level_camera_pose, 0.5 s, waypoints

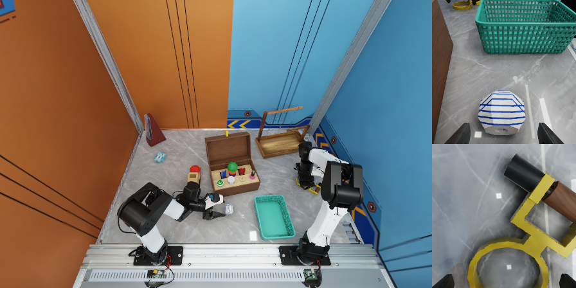R 466 856 473, 26 97 -1, -11 2 -99, 93. L 26 837 314, 93 36 0, 1 -2 -100, 60. Camera 879, -1 76 65, 100 1 0
R617714368526597499489502401093 L507709328593536500501498400060

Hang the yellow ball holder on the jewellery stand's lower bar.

R617715368525597499491501400093 L506707329594534499499500400061
